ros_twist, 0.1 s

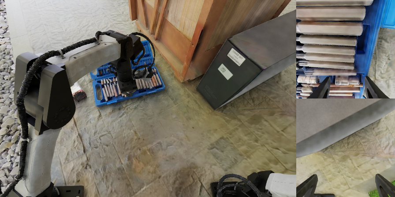R 275 -482 301, 46 1 -89, 0 -100 0, 94. L 399 81 40, -1 -1 -100, -95 -30 1, 55. Camera 45 4 561, 50 -2 -86, -2 -100 1

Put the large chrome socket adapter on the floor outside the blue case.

right_twist: {linear: {x: 0.000, y: 0.000, z: 0.000}, angular: {x: 0.00, y: 0.00, z: 0.00}}
right_gripper: {position: 0.094}
left_twist: {linear: {x: 0.000, y: 0.000, z: 0.000}, angular: {x: 0.00, y: 0.00, z: 0.00}}
left_gripper: {position: 0.042}
